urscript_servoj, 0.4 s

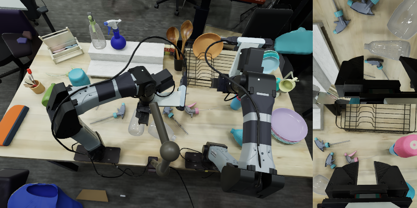R joints -5 58 72 -68 -3 -5, 256 -265 261, 58 1 -81, 1 -100 0, 39. L joints -55 86 74 -72 -10 42, 191 36 140, 19 2 -98, -98 11 -19, 92. Camera -186 -20 849, 49 2 -87, 7 -100 1
servoj([-0.0916, 1.0155, 1.2571, -1.1943, -0.0547, -0.0918]) # right
rq_move(149) # right
servoj([-0.9524, 1.5069, 1.2933, -1.2530, -0.1749, 0.7324]) # left
rq_move(3) # left

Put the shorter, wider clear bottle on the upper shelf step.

rq_move(147) # right
servoj([-1.2030, 1.7580, 1.4664, -1.3498, -0.1041, 0.8693]) # left
rq_move(0) # left
